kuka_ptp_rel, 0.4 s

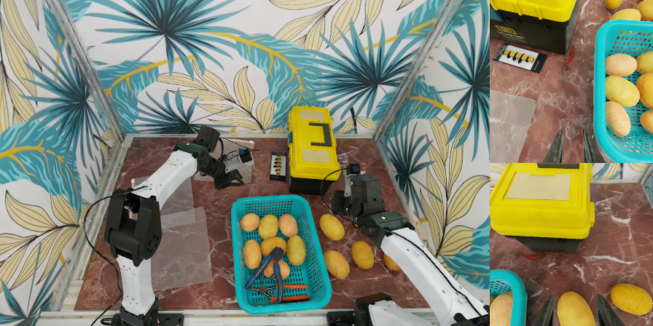R joints 10 60 45 -26 10 8, 324 -269 182, 75 -2 -66, -3 -100 0, 38. L joints -20 111 95 -47 37 50, 395 45 165, 11 -69 -71, -99 -17 2, 18. Camera -120 49 895, 63 -2 -78, -2 -100 2

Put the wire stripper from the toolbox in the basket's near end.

END
